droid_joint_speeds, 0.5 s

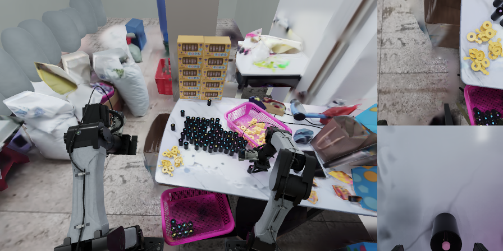R joints -17 115 87 -67 -13 -104, 351 -294 64, -1 24 -97, 100 -5 -3, 60. L joints 14 76 99 -83 7 12, 276 276 318, 50 1 -87, 0 -100 0, 92. Camera -96 19 846, 68 2 -74, 3 -100 0

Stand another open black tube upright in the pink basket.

[-0.01, 0.02, 0.02, -0.01, 0.00, 0.01, 0.34, 0.00, 0.00, 0.00, 0.00, 0.00, 0.00, 0.00]
